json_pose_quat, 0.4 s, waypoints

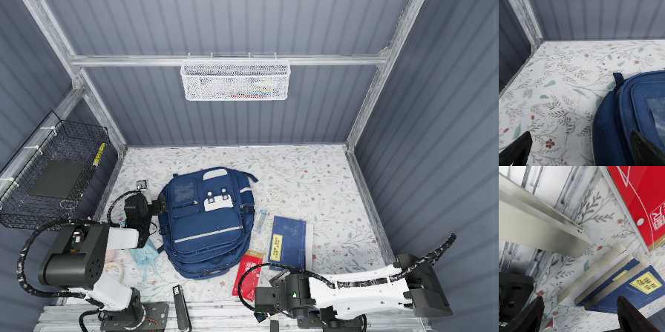R 62 -174 71, 34 -3 -94, 81 52 28, 68. L 401 338 87, 89 20 -41, 17 -98 -11, 93. Camera -114 -67 903, 63 0 -78, -1 -100 -1
{"right": {"position": [0.062, -0.174, 0.071], "rotation": [0.159, 0.483, 0.858, 0.074], "gripper": 0.068}, "left": {"position": [0.401, 0.338, 0.087], "rotation": [0.095, -0.838, -0.042, -0.536], "gripper": 0.093}}

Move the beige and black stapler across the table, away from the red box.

{"right": {"position": [0.011, -0.141, 0.083], "rotation": [-0.039, 0.242, 0.968, 0.049]}}
